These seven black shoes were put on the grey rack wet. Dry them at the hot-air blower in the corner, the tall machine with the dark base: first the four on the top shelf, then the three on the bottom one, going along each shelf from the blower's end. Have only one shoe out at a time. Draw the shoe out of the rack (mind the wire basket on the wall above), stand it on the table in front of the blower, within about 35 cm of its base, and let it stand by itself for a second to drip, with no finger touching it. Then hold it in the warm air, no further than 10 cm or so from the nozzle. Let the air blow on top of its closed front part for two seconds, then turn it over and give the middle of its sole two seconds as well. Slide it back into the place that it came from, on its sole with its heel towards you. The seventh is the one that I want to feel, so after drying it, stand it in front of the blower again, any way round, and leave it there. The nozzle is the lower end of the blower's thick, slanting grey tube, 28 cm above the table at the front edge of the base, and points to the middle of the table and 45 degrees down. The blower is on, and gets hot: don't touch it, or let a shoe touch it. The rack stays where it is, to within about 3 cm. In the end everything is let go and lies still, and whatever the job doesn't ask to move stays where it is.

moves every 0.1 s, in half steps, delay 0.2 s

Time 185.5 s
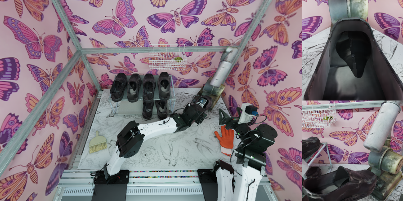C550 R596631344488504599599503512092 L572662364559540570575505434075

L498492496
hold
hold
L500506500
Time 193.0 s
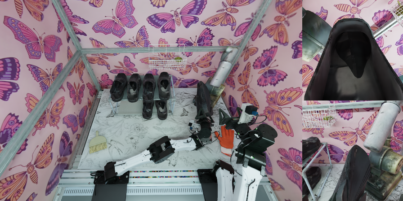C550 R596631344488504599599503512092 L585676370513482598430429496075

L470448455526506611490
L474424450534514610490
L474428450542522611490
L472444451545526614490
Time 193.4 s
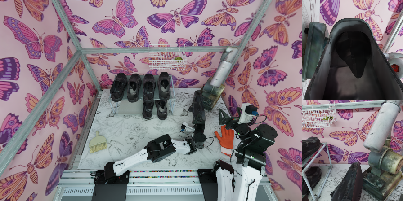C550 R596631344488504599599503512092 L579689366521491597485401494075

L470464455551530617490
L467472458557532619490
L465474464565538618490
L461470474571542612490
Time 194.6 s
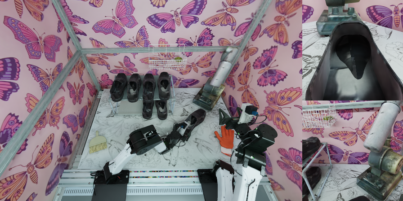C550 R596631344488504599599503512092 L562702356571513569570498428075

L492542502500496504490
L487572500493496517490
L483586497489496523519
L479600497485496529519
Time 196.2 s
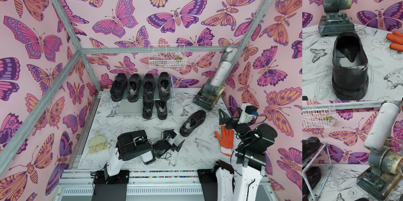C550 R596631344488504599599503512092 L543694337576508564564499424092

L480532500495492513500
L481534502495492513500
L481532502495492513500
L481532502495492513500
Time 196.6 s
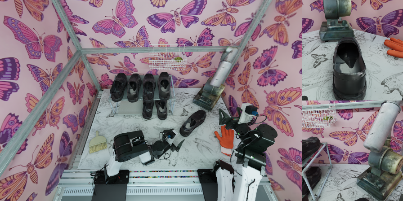C550 R596631344488504599599503512092 L542691336576506564564498423092

L485530501494494512500
L490522502495496509500
L494514501496498506500
L498508501
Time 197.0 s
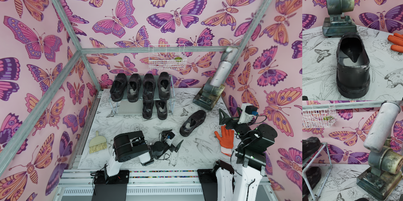C550 R596631344488504599599503512092 L540693336575509566566500425092

hold
hold
hold
hold
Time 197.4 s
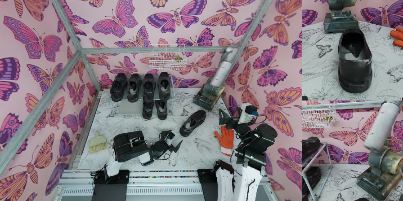C550 R596631344488504599599503512092 L539695336574512566567501426092

hold
hold
hold
hold
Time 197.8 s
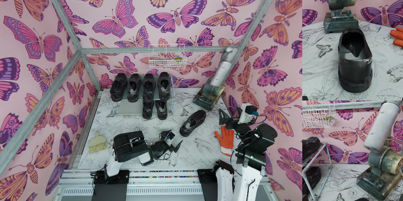C550 R596631344488504599599503512092 L539695336574512566567501426092

hold
hold
hold
hold
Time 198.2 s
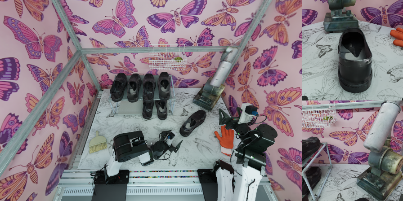C550 R596631344488504599599503512092 L539695336574512566567501426092

hold
hold
hold
hold
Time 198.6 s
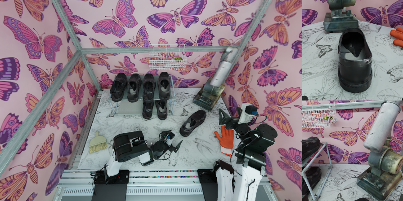C550 R596631344488504599599503512092 L539695336574512566567501426092

done
